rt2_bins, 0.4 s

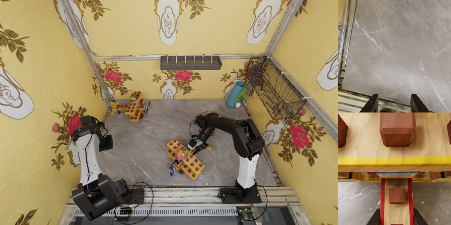R 224 -69 87, -49 53 -70, 74 67 0, 31. L 207 403 191, 25 7 -97, 26 -97 0, 37. Camera -141 58 882, 65 1 -76, 0 -100 -2

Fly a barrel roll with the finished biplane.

0 127 128 128 129 128 127 121 128 128 128 128 128 128 150
